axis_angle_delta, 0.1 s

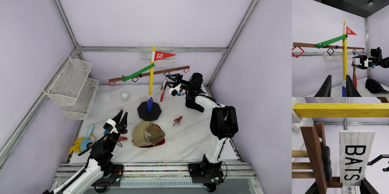R 496 -88 309, 41 91 1, 0 -1 100, 57. L 210 180 337, 77 -40 50, -45 -89 -2, 24. Camera -130 74 885, 64 -2 -77, -1 -100 1

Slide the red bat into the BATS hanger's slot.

right position: 0.0 0.0 -0.3; rotation: -0.47 0.59 0.66 0.6; gripper: 4.7
left gripper: 2.4
